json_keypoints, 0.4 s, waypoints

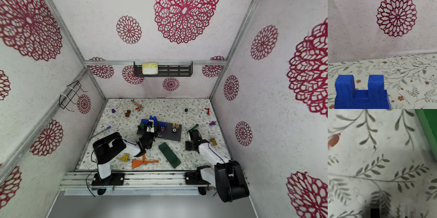R 219 -264 20, 34 7 -94, 4 -100 -6, 35. L 348 11 160, 98 -19 -1, -19 -98 -1, 61. Camera -118 -61 887, 64 -1 -77, -1 -100 0
{"right": {"points": [178.6, -272.2, 133.2, 217.7, -236.1, 22.2, 219.9, -291.3, 18.8]}, "left": {"points": [229.7, 33.2, 160.5, 340.2, -28.8, 159.2, 355.1, 50.7, 159.9]}}

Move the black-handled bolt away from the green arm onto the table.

{"right": {"points": [181.5, -271.1, 126.6, 221.7, -233.8, 16.2, 224.4, -289.8, 12.5]}, "left": {"points": [229.6, 33.3, 160.4, 340.1, -28.1, 159.1, 354.9, 50.3, 159.8]}}
